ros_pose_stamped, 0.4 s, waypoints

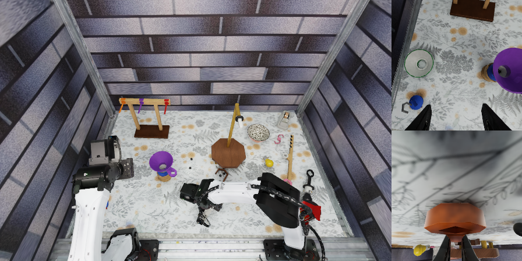R 207 -25 18, 42 -26 -87, 53 85 0, 14. L 239 334 229, 56 8 -82, 13 -99 0, 61. Camera -120 59 893, 63 0 -78, 0 -100 0
right_pose: {position: {x: 0.2068, y: -0.0252, z: 0.0185}, orientation: {x: 0.268, y: 0.929, z: -0.070, w: 0.245}}
right_gripper: {position: 0.0144}
left_pose: {position: {x: 0.2386, y: 0.3344, z: 0.2288}, orientation: {x: -0.952, y: -0.063, z: -0.298, w: 0.022}}
left_gripper: {position: 0.0605}

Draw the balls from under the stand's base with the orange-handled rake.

right_pose: {position: {x: 0.1788, y: -0.0215, z: 0.0197}, orientation: {x: 0.277, y: 0.931, z: -0.068, w: 0.229}}
right_gripper: {position: 0.0000}
left_pose: {position: {x: 0.2388, y: 0.3337, z: 0.2291}, orientation: {x: -0.952, y: -0.062, z: -0.298, w: 0.019}}
left_gripper: {position: 0.0614}
